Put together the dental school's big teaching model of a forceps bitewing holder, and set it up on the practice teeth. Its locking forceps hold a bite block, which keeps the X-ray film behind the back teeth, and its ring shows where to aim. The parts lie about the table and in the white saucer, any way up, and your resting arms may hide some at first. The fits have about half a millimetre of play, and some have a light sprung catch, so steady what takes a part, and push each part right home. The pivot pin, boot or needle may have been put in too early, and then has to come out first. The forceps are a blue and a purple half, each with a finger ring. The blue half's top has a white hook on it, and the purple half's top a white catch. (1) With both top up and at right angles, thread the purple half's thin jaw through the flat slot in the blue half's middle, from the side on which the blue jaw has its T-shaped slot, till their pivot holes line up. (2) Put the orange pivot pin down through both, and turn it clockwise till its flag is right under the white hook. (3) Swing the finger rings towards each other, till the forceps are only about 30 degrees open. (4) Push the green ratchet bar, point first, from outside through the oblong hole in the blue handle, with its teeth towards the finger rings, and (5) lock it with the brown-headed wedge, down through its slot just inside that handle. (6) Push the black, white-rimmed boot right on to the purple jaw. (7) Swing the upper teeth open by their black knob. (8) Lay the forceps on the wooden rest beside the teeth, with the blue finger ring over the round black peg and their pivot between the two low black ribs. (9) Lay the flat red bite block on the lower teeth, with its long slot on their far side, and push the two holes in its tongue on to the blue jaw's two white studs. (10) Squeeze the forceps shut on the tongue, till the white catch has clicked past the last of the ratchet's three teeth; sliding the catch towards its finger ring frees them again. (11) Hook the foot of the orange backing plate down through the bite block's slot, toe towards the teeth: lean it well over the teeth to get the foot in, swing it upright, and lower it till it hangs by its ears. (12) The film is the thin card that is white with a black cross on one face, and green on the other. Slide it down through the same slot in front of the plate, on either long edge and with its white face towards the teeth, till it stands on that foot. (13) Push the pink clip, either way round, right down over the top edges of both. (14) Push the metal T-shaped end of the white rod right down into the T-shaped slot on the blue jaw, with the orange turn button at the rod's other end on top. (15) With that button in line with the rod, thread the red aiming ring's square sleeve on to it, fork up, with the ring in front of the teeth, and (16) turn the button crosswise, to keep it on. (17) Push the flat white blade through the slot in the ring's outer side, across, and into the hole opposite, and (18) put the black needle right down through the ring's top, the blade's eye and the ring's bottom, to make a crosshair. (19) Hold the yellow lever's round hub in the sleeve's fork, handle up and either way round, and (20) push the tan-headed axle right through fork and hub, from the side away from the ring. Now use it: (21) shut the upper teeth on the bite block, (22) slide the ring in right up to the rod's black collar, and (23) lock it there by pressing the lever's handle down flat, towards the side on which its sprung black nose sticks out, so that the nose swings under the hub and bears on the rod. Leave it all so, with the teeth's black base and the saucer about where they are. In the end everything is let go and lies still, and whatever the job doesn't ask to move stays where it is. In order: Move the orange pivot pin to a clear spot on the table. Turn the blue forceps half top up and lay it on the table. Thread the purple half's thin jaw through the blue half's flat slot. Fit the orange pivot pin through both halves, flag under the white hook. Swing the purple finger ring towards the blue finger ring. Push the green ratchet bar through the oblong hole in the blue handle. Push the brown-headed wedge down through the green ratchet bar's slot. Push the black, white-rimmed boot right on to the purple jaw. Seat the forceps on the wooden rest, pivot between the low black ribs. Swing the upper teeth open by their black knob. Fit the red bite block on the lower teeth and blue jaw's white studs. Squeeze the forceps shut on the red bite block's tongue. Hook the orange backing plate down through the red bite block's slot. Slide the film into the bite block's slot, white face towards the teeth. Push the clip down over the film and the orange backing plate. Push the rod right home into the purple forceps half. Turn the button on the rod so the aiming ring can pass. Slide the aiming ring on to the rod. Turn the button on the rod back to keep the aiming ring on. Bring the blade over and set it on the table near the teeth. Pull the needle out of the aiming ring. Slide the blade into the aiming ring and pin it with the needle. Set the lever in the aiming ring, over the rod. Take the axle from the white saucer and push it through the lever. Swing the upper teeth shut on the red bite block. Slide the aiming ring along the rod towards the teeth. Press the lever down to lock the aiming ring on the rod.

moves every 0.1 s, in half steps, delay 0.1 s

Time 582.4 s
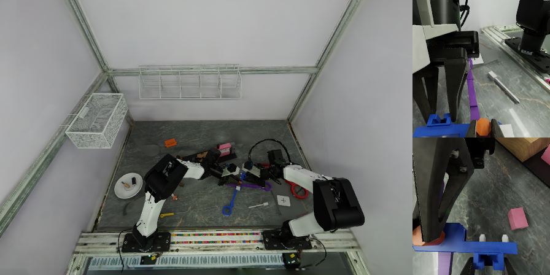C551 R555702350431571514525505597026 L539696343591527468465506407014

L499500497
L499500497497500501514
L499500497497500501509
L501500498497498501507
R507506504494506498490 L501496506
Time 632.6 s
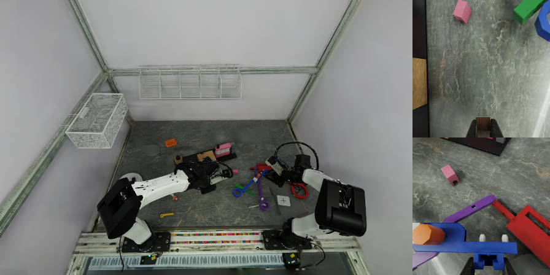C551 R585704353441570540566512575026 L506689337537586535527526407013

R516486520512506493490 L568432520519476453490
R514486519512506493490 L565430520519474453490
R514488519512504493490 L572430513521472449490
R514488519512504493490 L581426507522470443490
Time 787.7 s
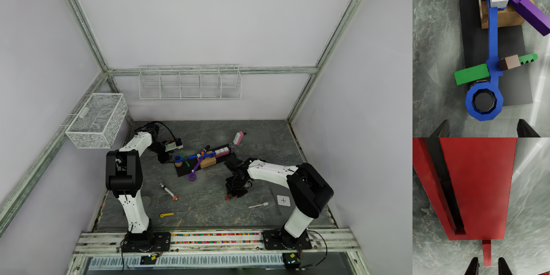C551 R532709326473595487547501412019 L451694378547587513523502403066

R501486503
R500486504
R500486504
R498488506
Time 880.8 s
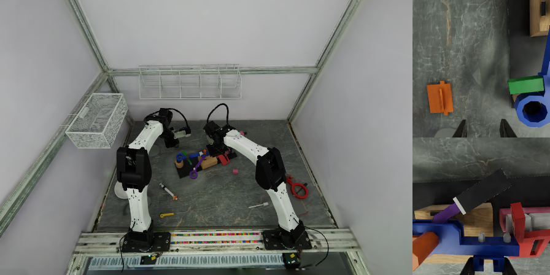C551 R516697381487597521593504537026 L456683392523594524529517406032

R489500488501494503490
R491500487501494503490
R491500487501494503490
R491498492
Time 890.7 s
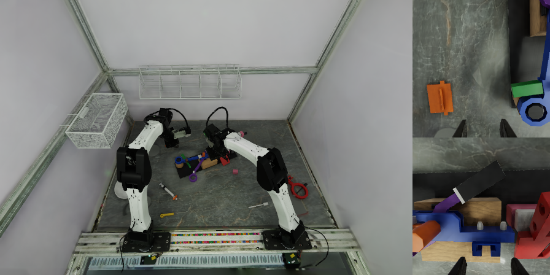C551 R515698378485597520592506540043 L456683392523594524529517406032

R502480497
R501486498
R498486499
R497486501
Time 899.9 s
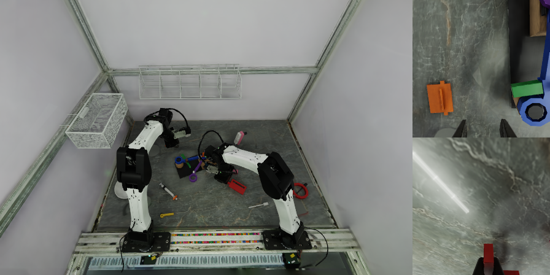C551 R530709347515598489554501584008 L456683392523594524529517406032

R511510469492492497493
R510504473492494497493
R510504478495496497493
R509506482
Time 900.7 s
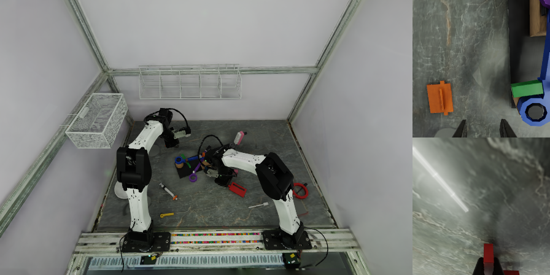C551 R530713345515598489552502585008 L456683392523594524529517406032

R514508478493500493493
R514508478493500493493
R514506478493500493493
R515506476493500493493
R514506478493500493493
R515506481493500493493
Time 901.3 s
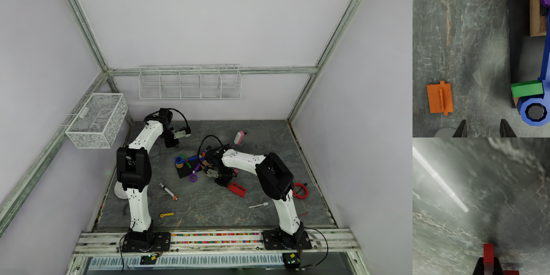C551 R530713344516598488552502586008 L456683392523594524529517406032

R510502488495500497493
R507500493
R504500493
R504500493
R504500493
R504500493
R504500493
R504500493
R503500495
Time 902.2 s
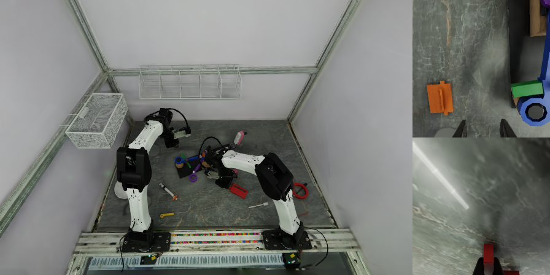C551 R531714343517598487551503586008 L456683392523594524529517406032

hold
hold
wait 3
R499500502500500500514
R499500502500500500512
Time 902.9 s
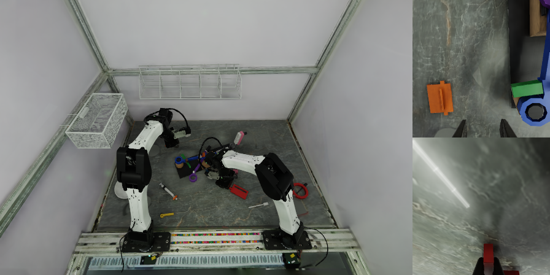C551 R531714342518597486552503586009 L456683392523594524529517406032

R498500503500500500510
R497498508
R496498509
R496498509
R491474511
R486448515
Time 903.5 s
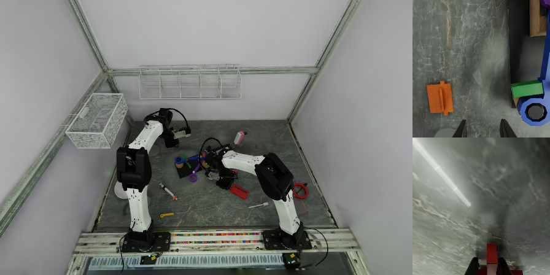C551 R532714341518597484552504585019 L456683392523594524529517406032

R489454514
R497472505
R508490495
R507494497
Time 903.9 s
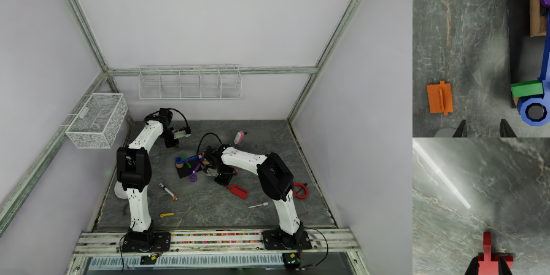C551 R530708343517597485552504586019 L456683392523594524529517406032

R503494499
R502496501
R501496503
R499496502
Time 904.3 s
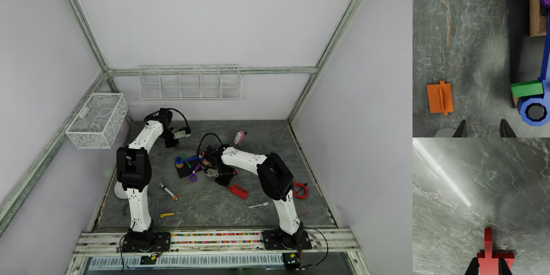C551 R530708343518597484552504586019 L456683392523594524529517406032

R499496502
R499496502
R499496502
R499496502
R499496502
R499496502
R497496501
R498496503507512504540
R497498505513522506540
R497498508518530509540
R496502509522536510534
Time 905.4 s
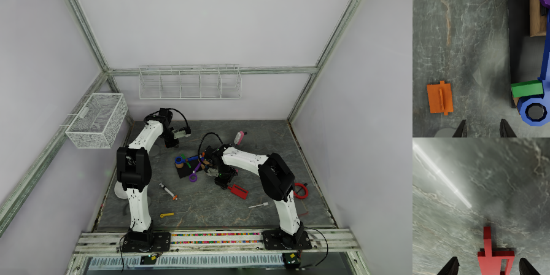C551 R530707343515598487558502582068 L456683392523594524529517406032

R503504507522540510524
R509504501522544510508
R512504500524548511500
R511502502528550511500
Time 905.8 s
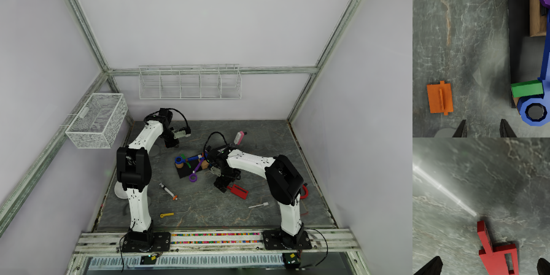C551 R533707341511599494572496569092 L456683392523594524529517406032

R508502505530552512500
R508502505530554512500
R509502508530554512500
R509504508530554512500
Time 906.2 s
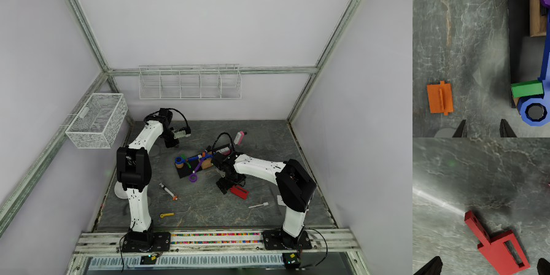C551 R536706338507600504587492549092 L456683392523594524529517406032

R510504506530554512500
R512502508532556513500
R512502508532556513500
R513500509533556512500
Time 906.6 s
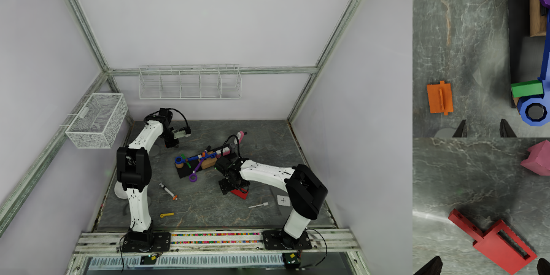C551 R539705335505599515596491525092 L456683392523594524529517406032

R513500509533556512500
R515502510533556512500
R518502509533556512500
R518500509533556512500
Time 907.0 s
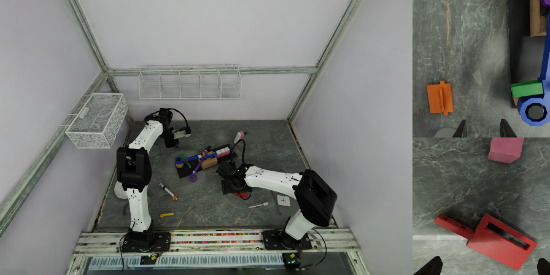C551 R542705333507596526600493499092 L456683392523594524529517406032

R519500507533556512500
R519498507533556512500
R515500510525542509500
R515500510523540508500
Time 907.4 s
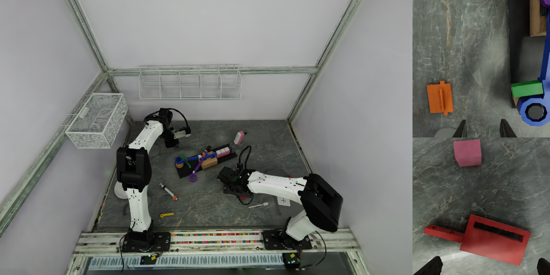C551 R544705331510593536597499475092 L456683392523594524529517406032

R516502508525540506500
R517502506525538506500
R518502502523534505500
R516502501523532505500
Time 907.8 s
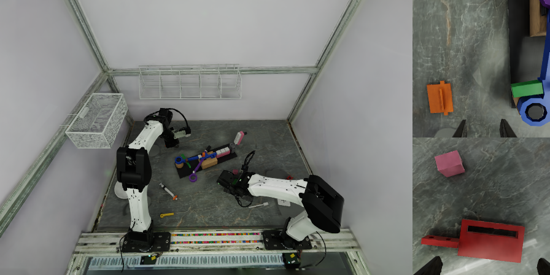C551 R545705331514590541592504460092 L456683392523594524529517406032

R513504501517522504500
R511504505513516501500
R511504509510510499500
R509504508508506498500
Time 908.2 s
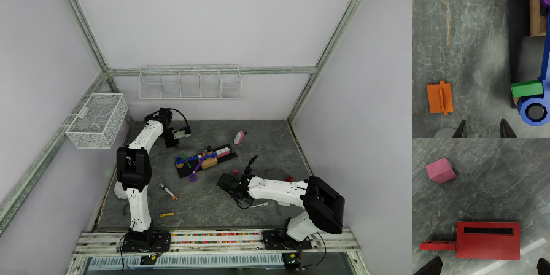C551 R545705330516588544588508453092 L456683392523594524529517406032

R507504507507504497500
R507504507507502497500
R506504506
R504504505
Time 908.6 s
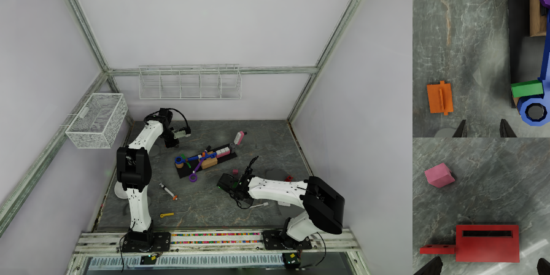C551 R546705330517587546587508452092 L456683392523594524529517406032

R500502504
hold
hold
hold
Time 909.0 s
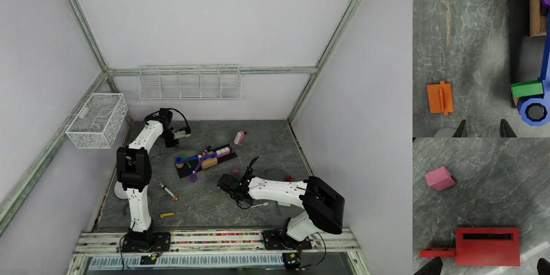C551 R546705331517586547587509452092 L456683392523594524529517406032

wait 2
R498512506502500501500
R495522516504500500500
R499528516
R503530514500500496500
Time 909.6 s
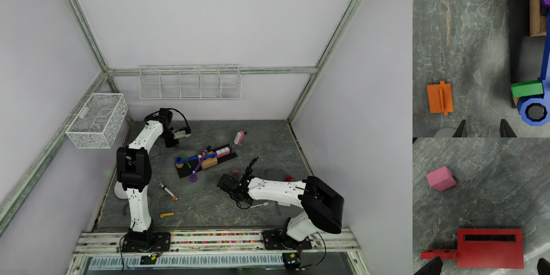C551 R546708332517586548587510452092 L456683392523594524529517406032

R504524512
R506518513
R507518512
R507518512
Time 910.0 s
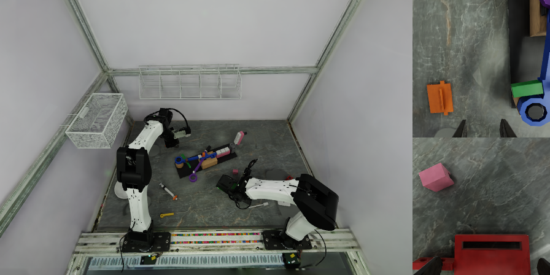C551 R546710333517586548587510452092 L456683392523594524529517406032

R507518512
R506518513
R508518510
R511520509
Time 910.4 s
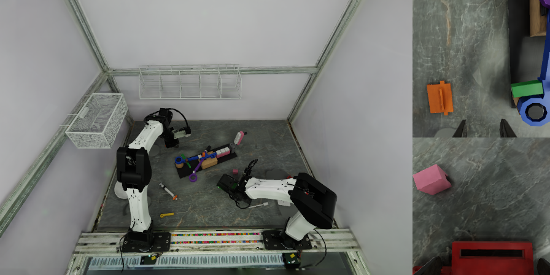C551 R547713334517586549587510452092 L456683392523594524529517406032

R510516506
R507510504
R502506504
R503506502
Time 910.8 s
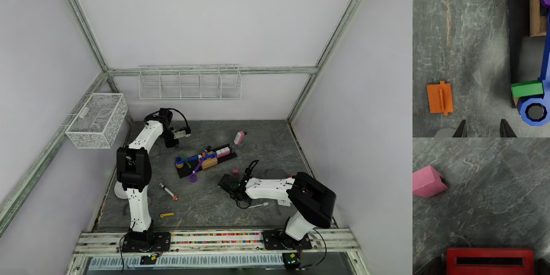C551 R547714335517586549587510452092 L456683392523594524529517406032

R503506502
R504506500
R504504500
R503502499
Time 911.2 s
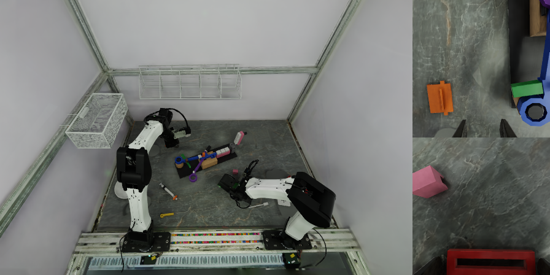C551 R548714335518586549587509452092 L456683392523594524529517406032

hold
hold
hold
R501502498498500499479
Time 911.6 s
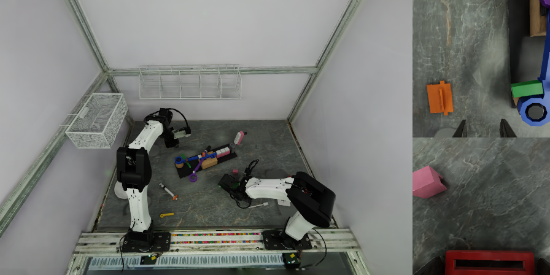C551 R548714335518586549587509452092 L456683392523594524529517406032

R500502500498500499479
R500500500498500499488
R500500500498500499488
R500500500498500499488
R505484492497498498490 L529504492498494492528
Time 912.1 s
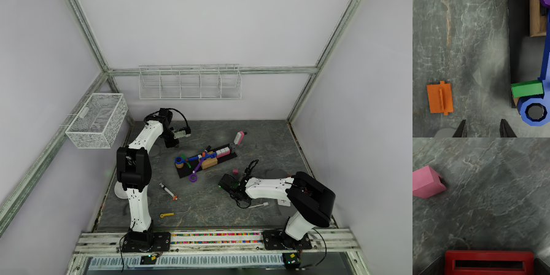C551 R548714335518586548587509452084 L456683392523594524529517406032

R511470486496496495490 L559508483499488483528
R516456479494494494490 L584510476500484474515
R510440492498484499490 L596504469501484472500
R498428506502478504490 L593490474504484472500
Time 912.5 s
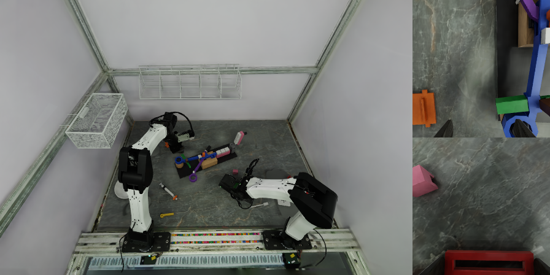C551 R551711333521586546589503454084 L465689387528594521534510407059

R491428518505472508490 L586488477506486473500
R484440528503470507490 L579490477505486474500
R477452535502466504490 L572494477502488478500
R471460541501464503490 L568494479502490478500
